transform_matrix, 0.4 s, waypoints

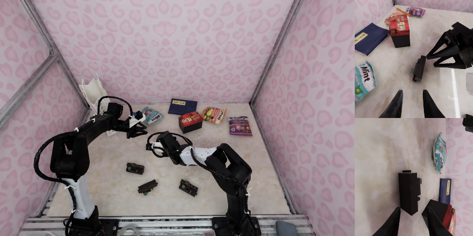R 389 4 70, 71 28 -65, 69 -6 72, 42. L 431 116 129, 16 -82 -54, -98 -21 2, 33. Camera -121 -61 880, 65 0 -76, -1 -100 -1
right matrix: -0.159 0.686 0.710 0.389 0.959 -0.063 0.275 0.004 0.234 0.725 -0.648 0.070; gripper: 0.042
left matrix: 0.130 -0.978 0.163 0.431 -0.528 -0.207 -0.824 0.116 0.839 0.021 -0.543 0.129; gripper: 0.033

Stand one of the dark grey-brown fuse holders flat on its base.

right matrix: -0.132 0.952 0.278 0.361 0.792 -0.068 0.607 0.004 0.596 0.300 -0.745 0.089; gripper: 0.062
left matrix: 0.129 -0.978 0.162 0.431 -0.527 -0.207 -0.824 0.116 0.840 0.021 -0.543 0.129; gripper: 0.032
